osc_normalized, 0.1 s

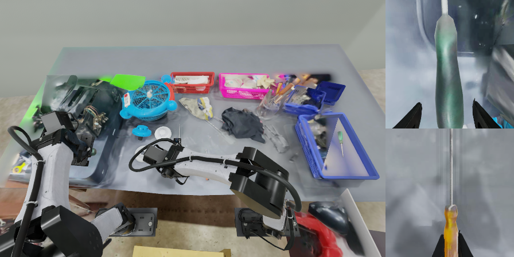R 199 81 31, 24 2 -97, 0 -100 -2, 14. L 236 419 135, 26 31 -91, 96 -8 25, 58. Camera -7 10 747, 49 1 -87, 0 -100 -1

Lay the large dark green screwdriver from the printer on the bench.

[0.000, 0.000, 0.000, 0.000, 0.000, 0.000, 1.00, 0.000, 0.000, 0.000, 0.000, 0.000, 0.000, -0.26]
